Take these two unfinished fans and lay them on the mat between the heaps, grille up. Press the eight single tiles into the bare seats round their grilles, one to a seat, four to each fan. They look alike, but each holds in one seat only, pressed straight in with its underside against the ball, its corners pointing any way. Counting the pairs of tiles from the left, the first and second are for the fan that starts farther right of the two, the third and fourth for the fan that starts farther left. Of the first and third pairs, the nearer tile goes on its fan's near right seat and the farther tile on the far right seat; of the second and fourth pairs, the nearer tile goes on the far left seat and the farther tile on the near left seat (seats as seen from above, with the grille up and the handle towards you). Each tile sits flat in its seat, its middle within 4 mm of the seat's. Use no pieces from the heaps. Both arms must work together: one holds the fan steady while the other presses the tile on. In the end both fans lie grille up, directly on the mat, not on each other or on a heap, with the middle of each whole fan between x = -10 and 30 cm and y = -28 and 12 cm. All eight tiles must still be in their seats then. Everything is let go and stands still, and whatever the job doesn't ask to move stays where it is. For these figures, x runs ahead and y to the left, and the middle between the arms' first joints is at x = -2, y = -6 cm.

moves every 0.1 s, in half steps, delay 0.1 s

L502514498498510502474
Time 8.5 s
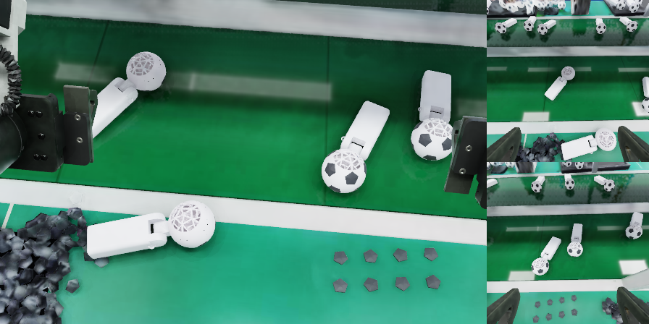C559 R560605322506556583599504490094 L448604332507555583600502490094

L502530496496520502474
L507554493494536505485
L515570492492548505500
L525578492492560505500
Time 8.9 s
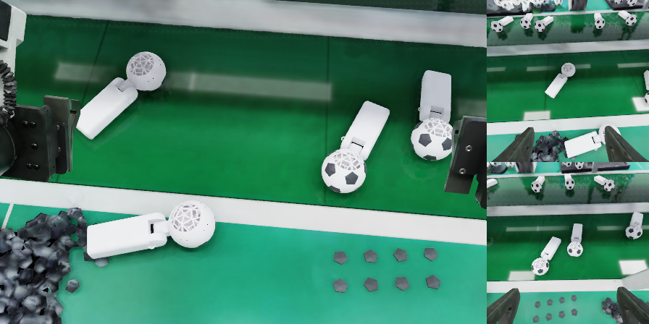C559 R560605322506556583599504490094 L446610331512558580598504482068

L529576489494566505500
L533574487496568504500
L534574483498570502500
L536572480498570502500
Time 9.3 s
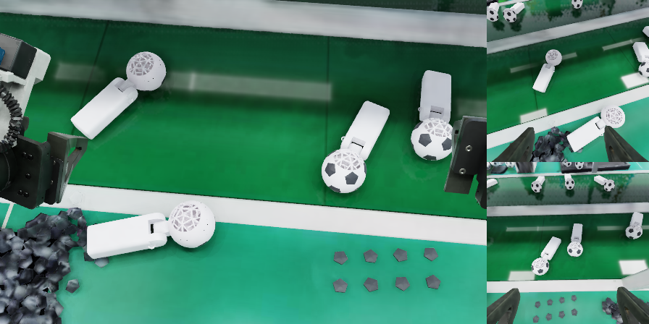C559 R560605322506556583599504490094 L446623331530564571590506457068

L532572479498568500500
L534572477498568500500
L532574473496566498500
L531572471496566498500
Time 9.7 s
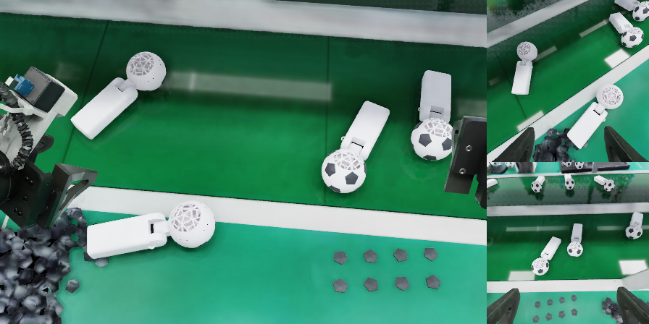C559 R560605322506556583599504490094 L447635331547568556573507432068

L531568471496564496500
L530564473498562496500
L528558477498560496500
L528554481498560496500
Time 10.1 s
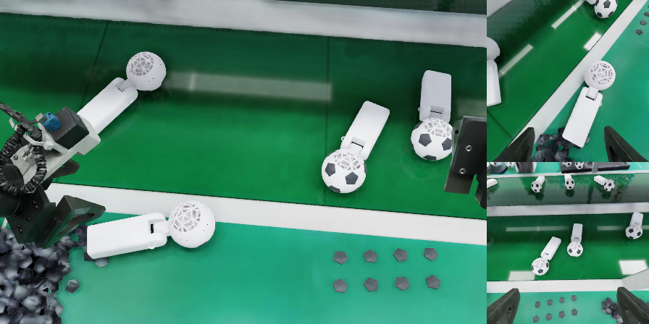C559 R560605322506556583599504490094 L449649329559572537550504413068

L527554483496560498500
L524550482496552498500
L522546480494544499500
L520534480494528497500
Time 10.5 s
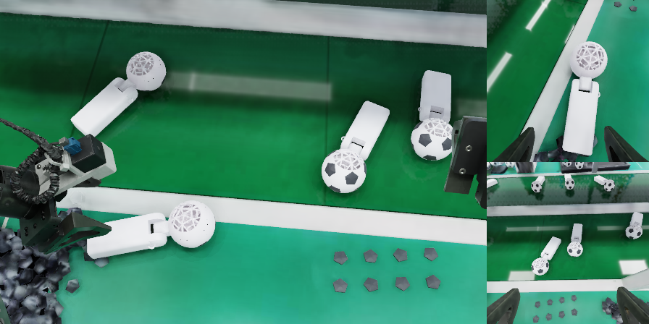C559 R560605322506556583599504490094 L451660329565573521526505403068

L518524482493518495500
L515510487495508492500
L513506487495504492500
L515504487493504493500
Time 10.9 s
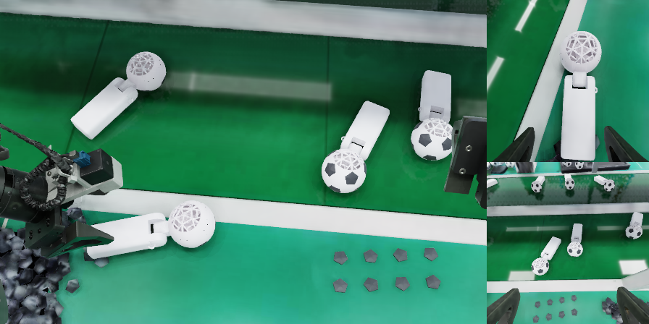C559 R560605322506556583599504490094 L452663329565574517519506402068

L515502485491502491500
L517502484491502491500
L517502484491502491500
L517502484491502491500
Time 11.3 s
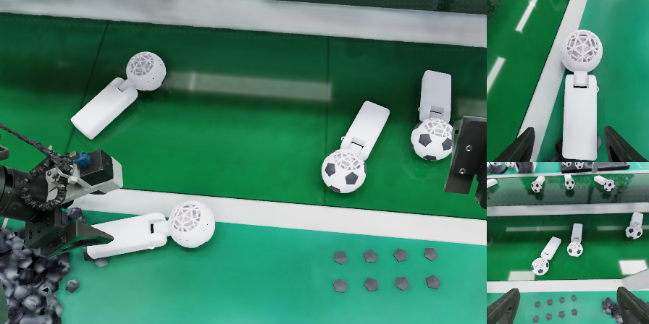C559 R560605322506556583599504490094 L452663329565574517519506402068

L515500485491502491500
L513496487493500493500
L511494489493500493500
L507494493495498494500
